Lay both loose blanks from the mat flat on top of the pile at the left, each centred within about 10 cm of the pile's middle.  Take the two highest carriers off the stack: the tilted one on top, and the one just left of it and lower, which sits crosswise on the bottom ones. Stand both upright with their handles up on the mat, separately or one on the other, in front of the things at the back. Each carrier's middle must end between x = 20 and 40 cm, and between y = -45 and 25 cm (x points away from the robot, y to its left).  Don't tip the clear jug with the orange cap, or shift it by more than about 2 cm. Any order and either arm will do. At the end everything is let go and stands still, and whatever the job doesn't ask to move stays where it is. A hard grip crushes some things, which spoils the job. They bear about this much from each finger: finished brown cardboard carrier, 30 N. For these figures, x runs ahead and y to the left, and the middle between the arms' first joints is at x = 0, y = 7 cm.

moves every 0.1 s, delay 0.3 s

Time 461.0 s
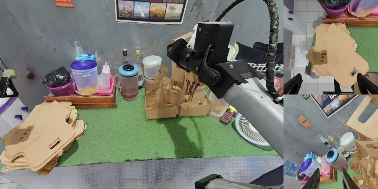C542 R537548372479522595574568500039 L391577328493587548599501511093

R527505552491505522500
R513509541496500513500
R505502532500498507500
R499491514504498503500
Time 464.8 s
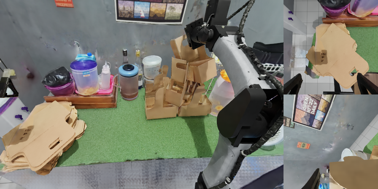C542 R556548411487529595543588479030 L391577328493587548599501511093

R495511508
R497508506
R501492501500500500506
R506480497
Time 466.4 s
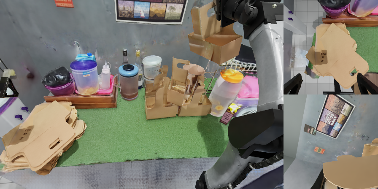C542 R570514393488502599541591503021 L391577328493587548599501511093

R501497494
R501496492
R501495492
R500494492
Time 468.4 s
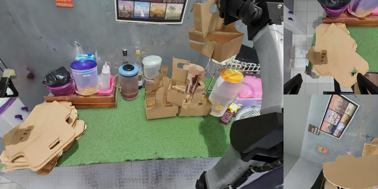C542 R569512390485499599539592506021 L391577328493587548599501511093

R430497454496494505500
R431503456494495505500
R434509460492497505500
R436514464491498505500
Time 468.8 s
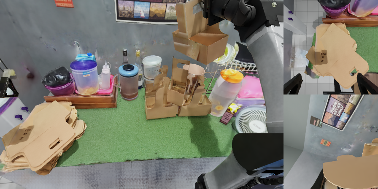C542 R545510378473500596535593510021 L391577328493587548599501511093

R437516466490499504500
R439519466491500504500
R440520466492500504500
R441528469493501504500
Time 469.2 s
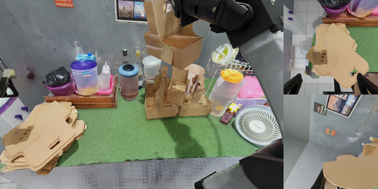C542 R518510363460502592529595510021 L391577328493587548599501511093

R441535472493501503500
R443546476495502503500
R447548478497503505500
R455557483498503505500
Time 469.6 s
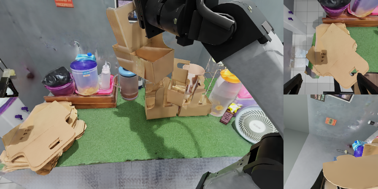C542 R494518349452508587526596505021 L391577328493587548599501511093

R463557484500503507500
R474558489501504509500
R481557490502504510500
R486558493503504510500
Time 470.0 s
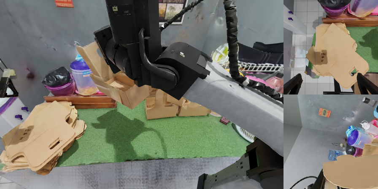C542 R477538342450515585529596501021 L391577328493587548599501511093

R488558494504503510500
R487560495504503510500
R484563495503503509500
R482562496503502508500
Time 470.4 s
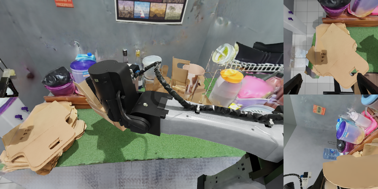C542 R469567338451516586529596499021 L391577328493587548599501511093

R484558496502502507500
R491539497502502507500
R495524498502502507500
R498514498502502506500
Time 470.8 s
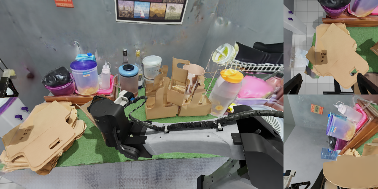C542 R464592337451514586527596500021 L391577328493587548599501511093

R500513498502501505500
R500513497
R500512497
R500508497
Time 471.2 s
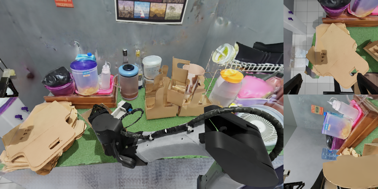C542 R463597337451509587521598502020 L391577328493587548599501511093

R500508497
R500510497499501497500
R500511497499501496500
R500511497499501496500
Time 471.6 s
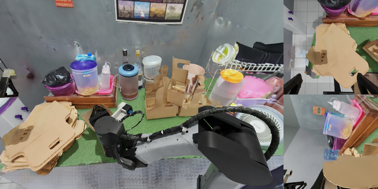C542 R463597337451507587518598503020 L391577328493587548599501511093

R501509498499501497500
R501507499
R501504500
R500502500
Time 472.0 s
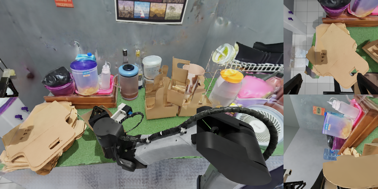C542 R463599336452508587520598502020 L391577328493587548599501511093

hold
hold
hold
hold
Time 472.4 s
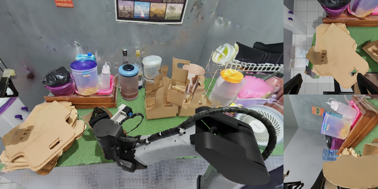C542 R463600336452509587521598502020 L391577328493587548599501511093

hold
hold
R500499500500499500528
R499499500500499500528
R499499500500500500517
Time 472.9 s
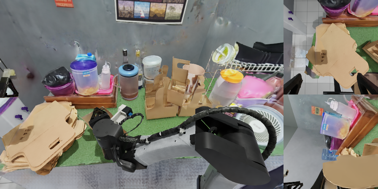C542 R463600336452509587521598502020 L391577328493587548599501511093

hold
hold
hold
hold
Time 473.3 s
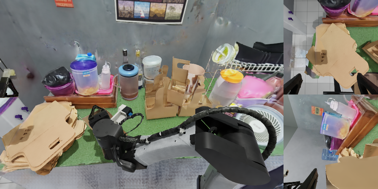C542 R463601336452509587522598501047 L391577328493587548599501511093

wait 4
R500498500
hold
hold
hold
R501499494
R503499488
R509499479
R517498474
R527492469
R532484468
R535462480500504501500
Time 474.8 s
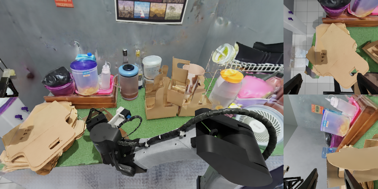C542 R462601330450510586522597502047 L391577328493587548599501511093

R538445492500505500500
R551450517501515499495
R561461535502524499495
R570487550502532496500
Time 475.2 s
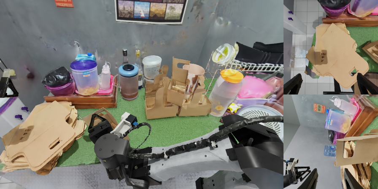C542 R471590321450508586519598502047 L391577328493587548599501511093

R575502558502537495500
R576503558503538497500
R578502556504539498500
R576501555504539500500
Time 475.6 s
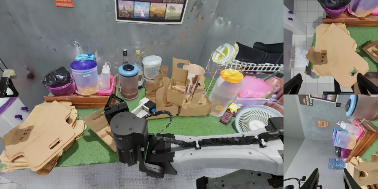C542 R488578334474504597516599500043 L391577328493587548599501511093

R574502554504538500500
R573500553504537501500
R572493553505535503500
R570489553506530503500
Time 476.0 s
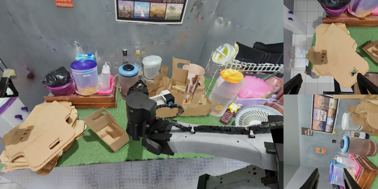C542 R509579351511501599516599497043 L391577328493587548599501511093

R568489553506526503500
R560492550504516501500
R552494547502508500500
R536495537
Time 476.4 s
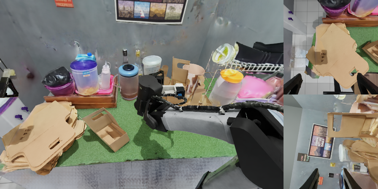C542 R534578373550498586513599495043 L391577328493587548599501511093

R523498531
R509502520499496499500
R501505512498496499500
R499505506498497499500
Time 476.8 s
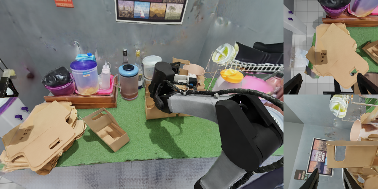C542 R551576385561496580511599497043 L391577328493587548599501511093

R500503504
R501503504
R501503503
R500502503
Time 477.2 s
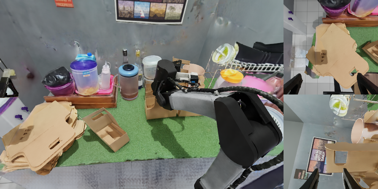C542 R551576387558496581511599496043 L391577328493587548599501511093

R500502502
hold
hold
hold
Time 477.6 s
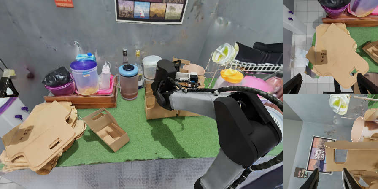C542 R550577388557497582512599496043 L391577328493587548599501511093

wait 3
R506498505
R512496510501501500500
R516495516
R516496519501501500500
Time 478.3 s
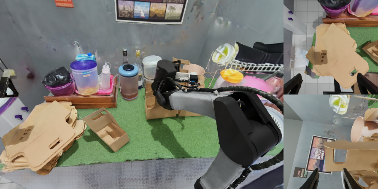C542 R550577388557497582512599496043 L391577328493587548599501511093

R513497520
R511498520
R510499518
R509499516
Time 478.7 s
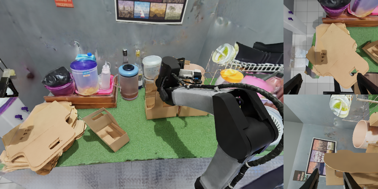C542 R557575394560496580511599497043 L391577328493587548599501511093

R504500511
R500500506
R497500502500499499473
R497500501500499500473
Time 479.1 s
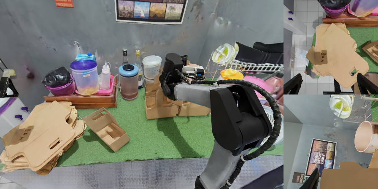C542 R561575399560496580511599496043 L391577328493587548599501511093

R498499501500499500485
R498499500
R498498500
R498498500
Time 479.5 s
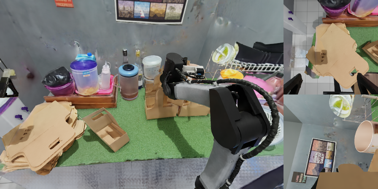C542 R561576400559496581512599496020 L391577328493587548599501511093

R499488499500500500507
R500477499
R500457498
R501442496
R501430492
R502423487
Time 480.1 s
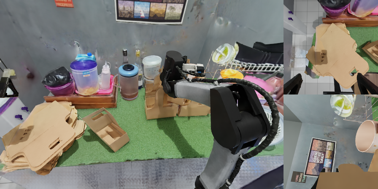C542 R560573401559497581512599495020 L391577328493587548599501511093

R500429478
R497439472
R494459472496500498500
R494471475496501498500
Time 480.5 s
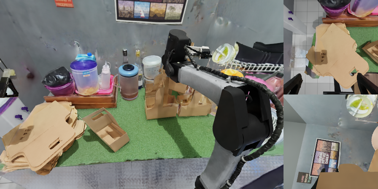C542 R560548401559494581511599499020 L391577328493587548599501511093

R498486482496501498500
R501492487497502498500
R502494489
R503491489
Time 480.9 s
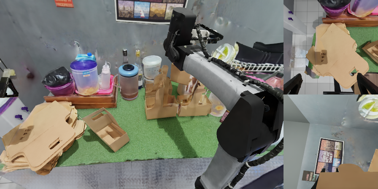C542 R557537396557495582511599498020 L391577328493587548599501511093

R502490489
R502490489
R502490490
R502491492
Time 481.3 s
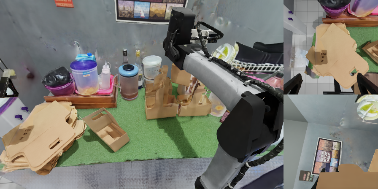C542 R558538396558497581512599495020 L391577328493587548599501511093

R501496496
hold
R499503502
R499502502
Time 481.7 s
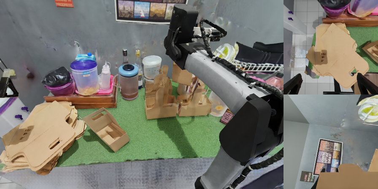C542 R558535393559495581512599497020 L391577328493587548599501511093

R499502502
R499502502
R499502502
R499502502
R499502502
R499502502
R499502502
R489502494500494500500
R478502487500489500500
R459501473500478500500
R446495461502470501500
R435492451502463502500
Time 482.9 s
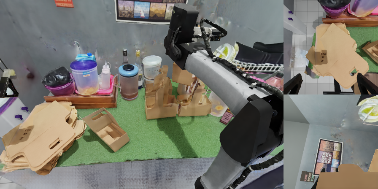C542 R556537392556496583513599495020 L391577328493587548599501511093

R429493448502459502500
R424500450501457501500
R422508452499457500500
R420521456498457499500
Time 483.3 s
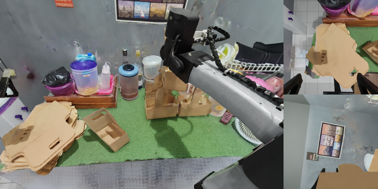C542 R540535380530495595513599501020 L391577328493587548599501511093

R420530457498457499500
R429548465498461500500
R437557472500465502500
R456567487501475504500
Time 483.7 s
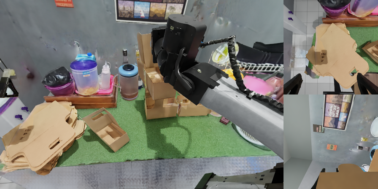C542 R513538362481495598512599507020 L391577328493587548599501511093

R470569497503483506500
R484565507505490508500
R491564514506495509500
R496555516507497509500
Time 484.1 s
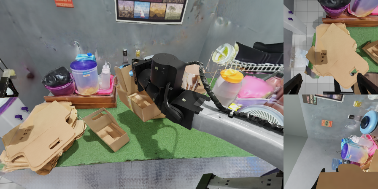C542 R497565356454504589515599504020 L391577328493587548599501511093

R500545515508499510500
R501523510509499511500
R502509505510499511500
R503498502509499510500
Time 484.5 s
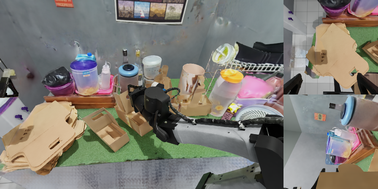C542 R494594360450507586517599501020 L391577328493587548599501511093

R504501500506500508500
R505500501504500506500
R505499501503500505500
R505498501502500504500
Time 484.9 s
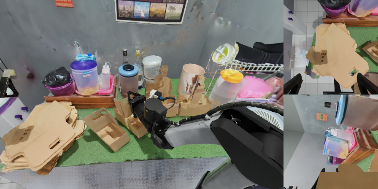C542 R493599361449499586511599507020 L391577328493587548599501511093

R504499501501501503500
R504500501
R504501501
R504502500
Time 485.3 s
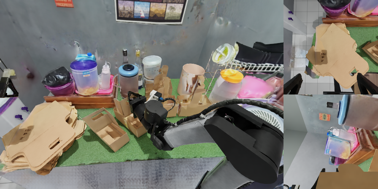C542 R493599361449496586509599509020 L391577328493587548599501511093

R503502501
R502501501
hold
hold
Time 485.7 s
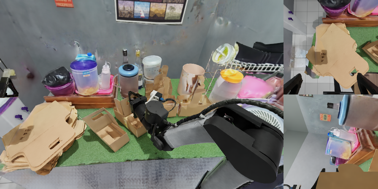C542 R494599361449496586508599509020 L391577328493587548599501511093

hold
hold
R500500500500500500529
R500500500500500500529
R500500500500499500517
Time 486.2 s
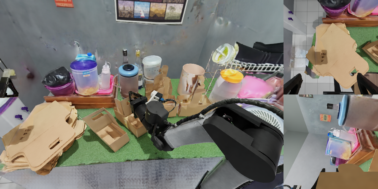C542 R494599361450495586507599509020 L391577328493587548599501511093

hold
hold
hold
hold
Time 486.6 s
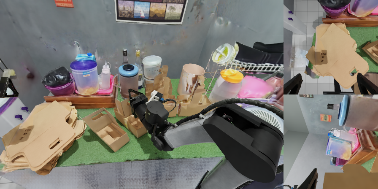C542 R494599361450495586507599510047 L391577328493587548599501511093

hold
hold
hold
R503503494500500499511
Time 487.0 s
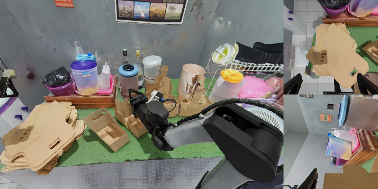C542 R494599361449495586507599510047 L391577328493587548599501511093

R506504488500501499511
R511503478500501500506
R516499472
R522493467500502500500
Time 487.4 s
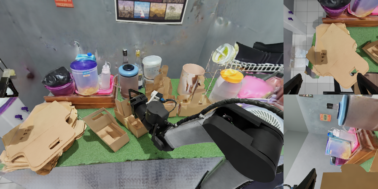C542 R495600361449496586507599509055 L391577328493587548599501511093

R527486467499504500500
R537465479494510500500
R545453490487515499500
R547453499482517496500
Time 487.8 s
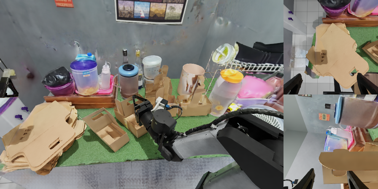C542 R501600351449496586507599509057 L391577328493587548599501511093

R546462503478517494500
R537491505476514490500
R528510503476511488500
R517520500482507490500
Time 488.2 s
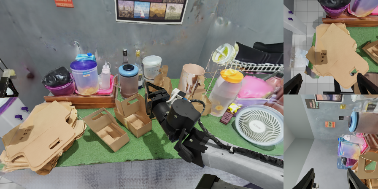C542 R515573347461494592498600506057 L391577328493587548599501511093

R512516498488505493500
R508510498494503496500
R507501499497503498500
R506495499
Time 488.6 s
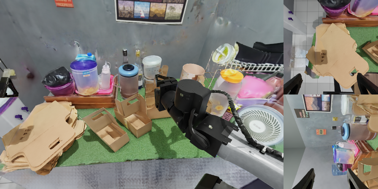C542 R520575349468514594507599488058 L391577328493587548599501511093

R506493499
R505492499
R503492499
R502495500
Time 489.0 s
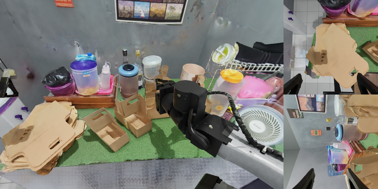C542 R521578348469518593509598484058 L391577328493587548599501511093

R500498500
hold
hold
hold
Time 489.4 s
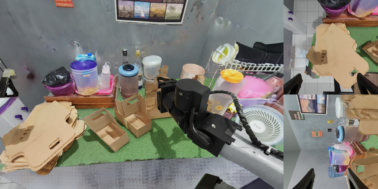C542 R522576348471517594509598485058 L391577328493587548599501511093

hold
hold
hold
hold
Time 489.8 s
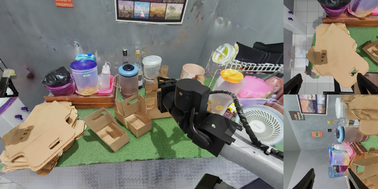C542 R522576348471517594509598485058 L391577328493587548599501511093

hold
hold
hold
hold
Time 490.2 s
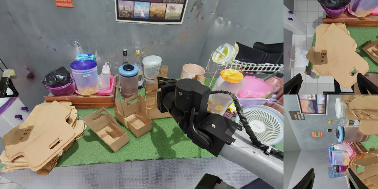C542 R522576348471517594509598485058 L391577328493587548599501511093

hold
hold
hold
hold
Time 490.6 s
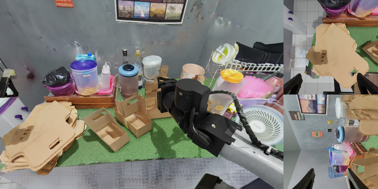C542 R522576348471517594509598485058 L391577328493587548599501511093

done
